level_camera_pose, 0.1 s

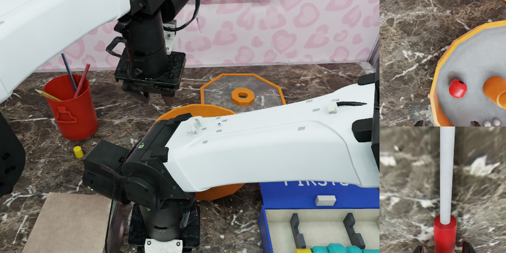R -35 515 246, 0 100 9, -100 0 3, 33. L -56 368 450, 5 97 25, 98 0 -19, 36. Camera 543, 0 70 71, 100 0 0
R491629311500600509400500503033 L486592363505597525598500481036

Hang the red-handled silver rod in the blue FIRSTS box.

R491631313500600509400499503034 L486592363505597525598500481037
